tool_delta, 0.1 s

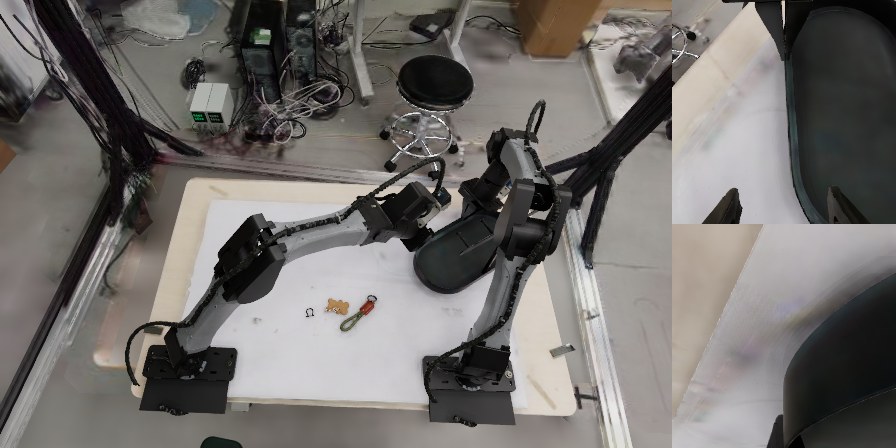R 357 884 533, -25 95 -18, 51 -3 -86, 2. L 225 824 461, 59 73 34, 50 0 -86, 53. Camera 933, 2 87 50, 100 -2 0

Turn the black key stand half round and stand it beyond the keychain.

R500499498500501500498 L503503532502500498499
